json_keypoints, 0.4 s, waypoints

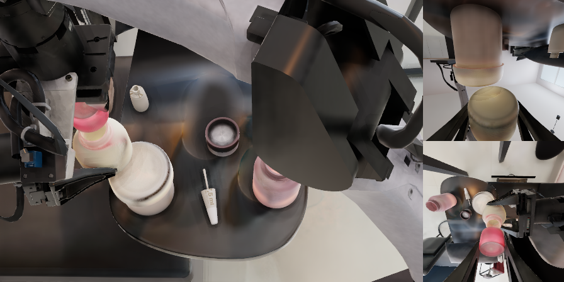R 302 68 827, -2 -2 -100, 32 95 -3, 39. L 297 71 730, -12 -98 -18, 99 -12 -2, 64. Camera -5 9 1328, 40 -9 -91, -32 -95 -5
{"right": {"points": [304.1, 71.0, 946.6, 292.6, 40.4, 827.4, 311.7, 96.0, 825.8]}, "left": {"points": [311.3, 188.4, 751.4, 338.8, 66.2, 729.2, 255.1, 76.2, 730.5]}}

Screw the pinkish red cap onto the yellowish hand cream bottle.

{"right": {"points": [300.8, 71.5, 948.6, 290.4, 42.1, 829.4, 308.1, 94.9, 827.9]}, "left": {"points": [311.1, 188.4, 751.3, 318.6, 68.6, 729.3, 274.7, 73.9, 730.1]}}
